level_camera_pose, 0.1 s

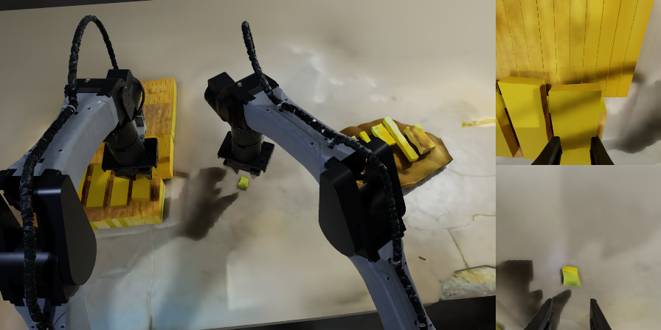R -5 654 397, -2 100 2, 94 3 -33, 36. L -225 637 377, 0 100 2, 100 0 9, 29. Camera 707, 0 84 54, 100 0 0
R499663349498600502594503467036 L444659344500600502600500509029

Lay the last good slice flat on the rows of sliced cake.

R498667349500600500595500468035 L444662344501600500600499508026
